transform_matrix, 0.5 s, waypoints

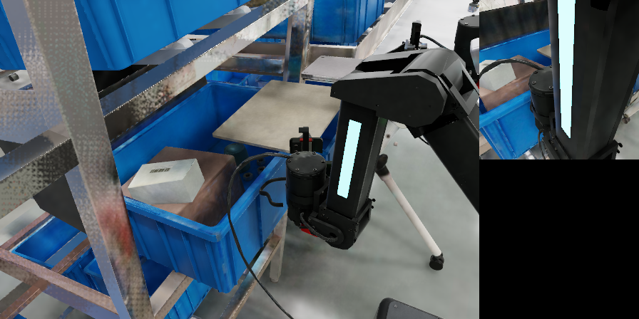R 337 -157 266, 98 14 -15, 15 1 99, 12. L 396 33 154, 35 -93 -5, 13 -1 99, 43. Camera 210 635 610, 38 -68 -62, -87 -49 0
right matrix: -0.137 0.154 0.979 0.337 0.991 0.007 0.137 -0.157 0.014 0.988 -0.154 0.266; gripper: 0.012
left matrix: 0.927 0.128 0.352 0.396 0.355 -0.005 -0.935 0.033 -0.118 0.992 -0.050 0.154; gripper: 0.043

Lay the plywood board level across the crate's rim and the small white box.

right matrix: -0.135 0.154 0.979 0.337 0.991 0.007 0.136 -0.157 0.014 0.988 -0.154 0.266; gripper: 0.000
left matrix: 0.920 0.139 0.366 0.400 0.369 0.000 -0.929 0.029 -0.129 0.990 -0.052 0.153; gripper: 0.000
